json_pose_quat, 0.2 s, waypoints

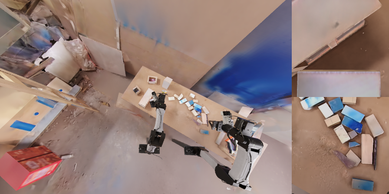R 272 -273 322, 47 0 -88, 1 -100 1, 92. L 474 194 123, 43 21 -88, 43 -90 -1, 77. Camera 215 279 1058, 31 1 -95, 4 -100 1
{"right": {"position": [0.272, -0.273, 0.322], "rotation": [0.002, 0.971, 0.007, 0.240], "gripper": 0.092}, "left": {"position": [0.474, 0.194, 0.123], "rotation": [0.061, -0.946, -0.210, -0.238], "gripper": 0.077}}

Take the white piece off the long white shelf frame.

{"left": {"position": [0.450, 0.138, 0.118], "rotation": [0.042, -0.950, -0.170, -0.260], "gripper": 0.037}}
